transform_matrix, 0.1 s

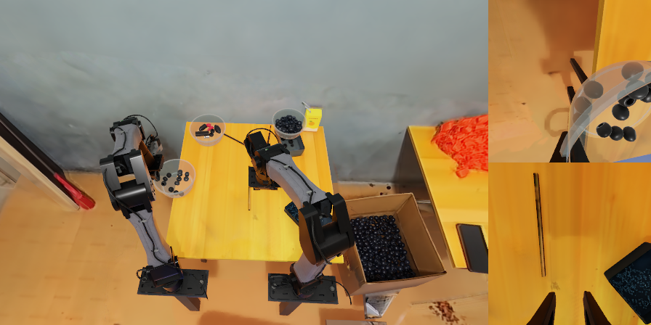R 297 -75 124, 23 -4 -97, 2 -100 4, 29. L 333 305 76, -7 -17 -98, 1 -98 17, 3. Camera -187 -27 1000, 54 2 -84, 5 -100 0
right matrix: 0.972 0.018 0.232 0.297 0.027 -0.999 -0.037 -0.075 0.231 0.042 -0.972 0.124; gripper: 0.029
left matrix: 0.997 0.015 -0.072 0.333 0.002 -0.985 -0.173 0.305 -0.073 0.172 -0.982 0.076; gripper: 0.003

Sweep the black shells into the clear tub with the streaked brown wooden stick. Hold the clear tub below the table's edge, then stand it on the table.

right matrix: 0.962 0.026 0.274 0.304 0.027 -1.000 0.001 -0.071 0.273 0.007 -0.962 0.144; gripper: 0.030
left matrix: 1.000 0.027 -0.009 0.338 0.025 -0.987 -0.160 0.272 -0.014 0.159 -0.987 0.088; gripper: 0.000
